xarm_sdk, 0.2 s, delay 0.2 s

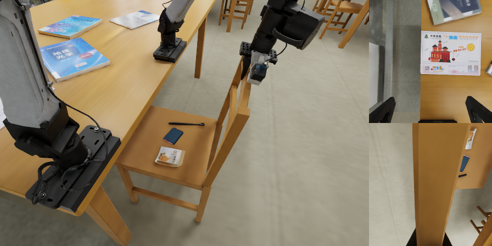R -342 -91 72, 13 -3 -99, 99 6 13, 20. L 272 358 310, 45 0 -89, 2 -100 1, 95. Camera -289 466 391, 17 -67 -72, -96 -28 3
right.set_servo_cartesian([-341.7, -91.1, 71.5, 172.4, 2.0, 92.9])
right.set_gripper_position(180)
left.set_servo_cartesian([272.4, 357.7, 310.5, 179.3, -27.0, 1.6])
left.set_gripper_position(850)

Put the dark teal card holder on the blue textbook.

right.set_servo_cartesian([-370.3, -91.5, 70.4, 178.5, 2.8, 94.2])
right.set_gripper_position(681)
